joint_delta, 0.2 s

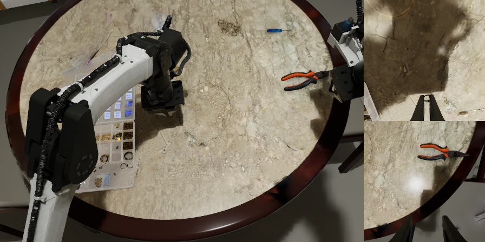R joints 0 102 88 -53 -8 -18, 420 -287 168, 39 14 -91, 34 -94 0, 40. L joints -26 139 120 -68 0 -34, 438 102 43, 6 -3 -100, 14 -99 4, 7. Camera 10 -17 727, 50 10 -86, 5 -99 -9

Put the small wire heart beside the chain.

R500500500500500500501 L491520557464500492496
